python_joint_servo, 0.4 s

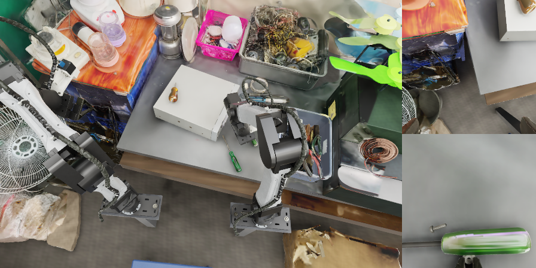R joints 20 106 59 -42 20 86, 313 -180 14, 15 -32 -94, -92 -39 -1, 9. L joints 52 85 95 -89 33 69, 236 387 282, 53 -21 -82, -34 -94 2, 92. Camera -156 -18 884, 47 3 -88, 9 -100 2
right.servo_j([0.343, 1.849, 1.034, -0.725, 0.356, 1.508])
right.gripper.move(0.009)
left.servo_j([0.912, 1.485, 1.661, -1.557, 0.578, 1.205])
left.gripper.move(0.092)

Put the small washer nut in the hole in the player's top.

right.servo_j([0.369, 1.748, 1.163, -0.955, 0.344, 1.435])
right.gripper.move(0.004)
left.servo_j([0.912, 1.485, 1.661, -1.557, 0.578, 1.203])
left.gripper.move(0.093)
